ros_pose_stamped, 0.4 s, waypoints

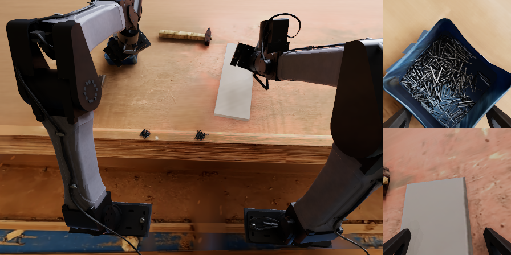R 514 -159 33, 70 9 -71, -17 -94 -28, 92. L 536 267 30, 33 37 -87, 73 -69 -2, 92. Camera 55 0 548, 36 4 -93, 4 -100 -3
right_pose: {position: {x: 0.5138, y: -0.1592, z: 0.0327}, orientation: {x: -0.915, y: 0.133, z: -0.368, w: 0.102}}
right_gripper: {position: 0.0920}
left_pose: {position: {x: 0.5356, y: 0.2674, z: 0.0296}, orientation: {x: -0.889, y: -0.380, z: -0.230, w: 0.109}}
left_gripper: {position: 0.0920}

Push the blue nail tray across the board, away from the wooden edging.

right_pose: {position: {x: 0.5115, y: -0.1513, z: 0.0347}, orientation: {x: -0.915, y: 0.131, z: -0.368, w: 0.101}}
left_pose: {position: {x: 0.5160, y: 0.2565, z: 0.0696}, orientation: {x: -0.897, y: -0.335, z: -0.274, w: 0.093}}
left_gripper: {position: 0.0518}
